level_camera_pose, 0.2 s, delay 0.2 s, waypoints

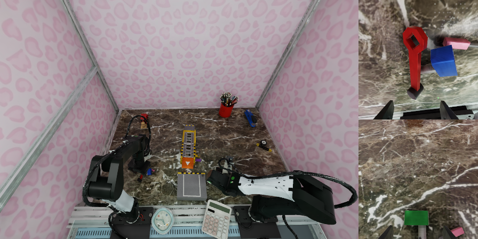R 242 826 329, 21 66 72, 97 -2 -26, 59. L -230 822 311, -8 96 -25, 95 0 -32, 55. Camera 876, -1 76 65, 100 2 0
R560706332521566572597498474059 L442706328492596475595500468055

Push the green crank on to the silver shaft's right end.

R560712335518571568597500474060 L442706328492597475595500468055
